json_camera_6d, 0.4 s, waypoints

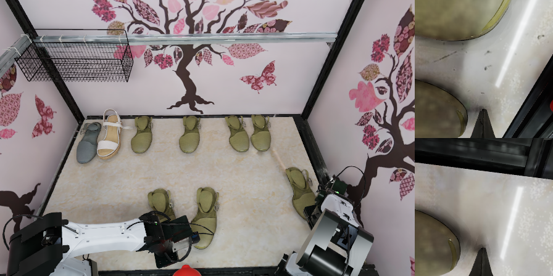R 389 328 860, 14 60 78, 17 77 -62, 0. L -128 392 799, 7 62 78, 32 73 -61, 0. Camera 884, 1 -64 -77
{"right": {"position": [0.389, 0.328, 0.860], "rotation": [0.976, -0.218, -0.006, 0.168, 0.767, -0.620], "gripper": 0.000}, "left": {"position": [-0.128, 0.392, 0.799], "rotation": [0.944, -0.295, 0.146, 0.321, 0.728, -0.605], "gripper": 0.000}}

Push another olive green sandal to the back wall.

{"right": {"position": [0.394, 0.320, 0.862], "rotation": [0.970, -0.236, -0.055, 0.157, 0.785, -0.599], "gripper": 0.000}, "left": {"position": [-0.131, 0.391, 0.799], "rotation": [0.944, -0.294, 0.149, 0.322, 0.735, -0.597], "gripper": 0.000}}
